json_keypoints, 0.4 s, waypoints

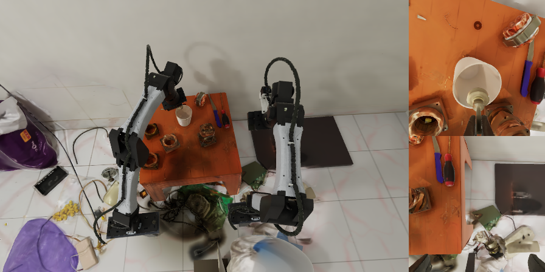R 281 -296 262, 48 0 -88, -1 -100 0, 93. L 461 23 176, 31 -16 -94, 20 -95 23, 7. Camera -132 -47 945, 48 -3 -88, -10 -99 -2
{"right": {"points": [223.6, -295.6, 367.5, 281.4, -239.6, 262.1, 279.9, -352.8, 261.8]}, "left": {"points": [423.7, 41.8, 288.7, 463.4, 9.8, 179.2, 458.1, 35.4, 173.1]}}

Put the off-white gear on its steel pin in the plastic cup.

{"right": {"points": [223.6, -295.6, 367.7, 281.5, -239.5, 262.3, 280.0, -352.7, 262.0]}, "left": {"points": [442.6, 27.7, 244.1, 473.8, 2.2, 130.7, 469.7, 21.5, 127.0]}}
